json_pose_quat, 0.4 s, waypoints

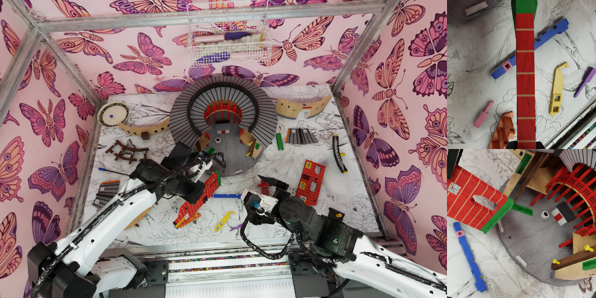R 201 -89 212, 69 54 -49, 72 -52 46, 91. L 226 82 162, 7 -35 -93, -60 -76 25, 10. Camera 25 7 869, 44 -2 -90, -6 -100 -1
{"right": {"position": [0.201, -0.089, 0.212], "rotation": [0.028, -0.709, -0.490, -0.506], "gripper": 0.091}, "left": {"position": [0.226, 0.082, 0.162], "rotation": [0.161, 0.933, -0.309, 0.089], "gripper": 0.010}}

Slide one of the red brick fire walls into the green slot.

{"right": {"position": [0.200, -0.068, 0.189], "rotation": [-0.058, -0.617, -0.563, -0.546], "gripper": 0.092}, "left": {"position": [0.218, 0.030, 0.152], "rotation": [0.154, 0.940, -0.302, 0.028], "gripper": 0.000}}
